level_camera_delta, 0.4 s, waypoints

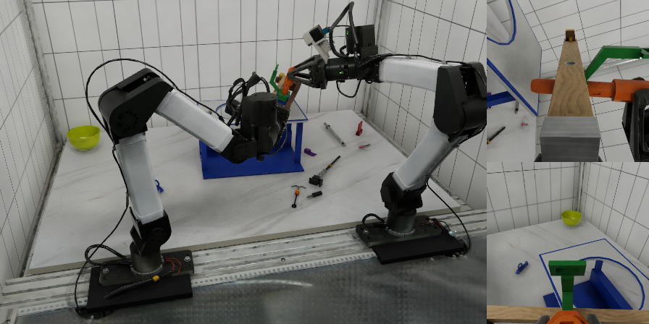R 129 359 1115, -95 18 26, 26 -5 97, 23. L 85 430 1030, 26 2 97, 28 -96 -5, 24. Camera 685, 0 49 87, 100 0 0

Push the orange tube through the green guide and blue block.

R510508497489502496477 L508472493507506489476
